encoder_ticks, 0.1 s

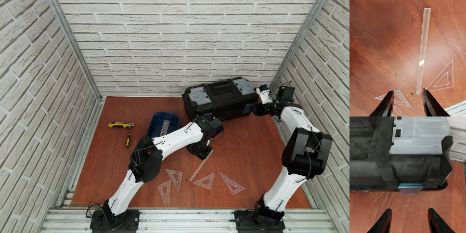R joints -17 109 88 -26 -24 -23, 511 -386 170, 70 21 -68, 28 -96 -1, 48. L joints -55 130 118 -77 -2 -18, 262 -57 98, 3 -1 -100, -60 -80 -1, 42. Camera -118 53 878, 62 0 -78, 0 -100 0
1859,3293,3049,1751,1773,1783,48,1428,3524,3391,1175,2029,1844,42

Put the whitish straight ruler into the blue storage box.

1859,3293,3049,1751,1773,1783,48,1404,3535,3378,1212,2030,1831,42
